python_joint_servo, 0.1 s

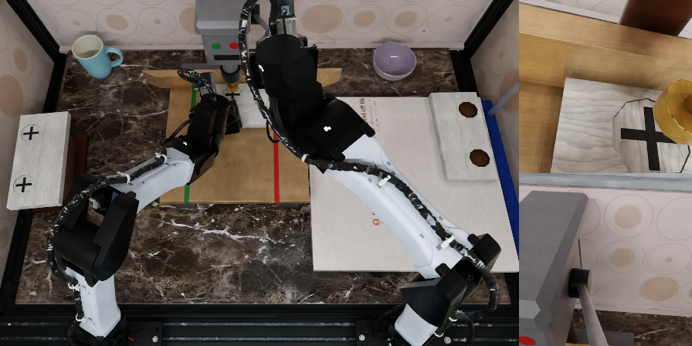R joints 42 104 111 -25 34 9, 460 -38 410, 96 8 -26, 9 -100 3, 32. L joints -28 117 73 10 -19 -28, 512 87 119, 85 -9 -52, 4 -97 24, 61. Camera -6 -15 942, 39 1 -92, 0 -100 -1
right.servo_j([0.730, 1.818, 1.932, -0.438, 0.598, 0.157])
right.gripper.move(0.032)
left.servo_j([-0.492, 2.041, 1.282, 0.174, -0.329, -0.489])
left.gripper.move(0.061)

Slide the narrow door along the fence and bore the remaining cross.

right.gripper.move(0.000)
left.servo_j([-0.490, 2.041, 1.286, 0.159, -0.299, -0.484])
left.gripper.move(0.060)
